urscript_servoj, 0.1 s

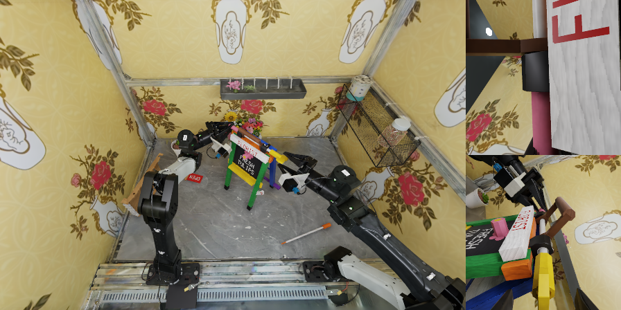R joints 25 50 44 8 -18 -70, 274 -111 370, 71 71 2, 23 -26 94, 51. L joints -13 111 78 65 57 75, 458 71 373, 31 -91 27, 27 -19 -94, 16. Camera -140 64 889, 65 0 -76, -1 -100 -1
servoj([0.4401, 0.8760, 0.7759, 0.1367, -0.3178, -1.2172]) # right
rq_move(117) # right
servoj([-0.2227, 1.9458, 1.3533, 1.1284, 0.9905, 1.3085]) # left
rq_move(211) # left

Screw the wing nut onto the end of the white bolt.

rq_move(134) # right
rq_move(216) # left
